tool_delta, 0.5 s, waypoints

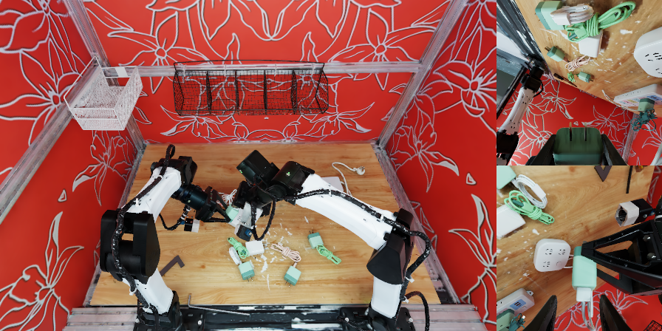R -29 653 398, -49 85 21, -84 -52 15, 43. L -77 697 396, 78 60 -18, -9 39 92, 41. Camera 880, -1 76 65, 100 1 0

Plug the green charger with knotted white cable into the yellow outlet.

R499508534497502503499 L500501500499500500459
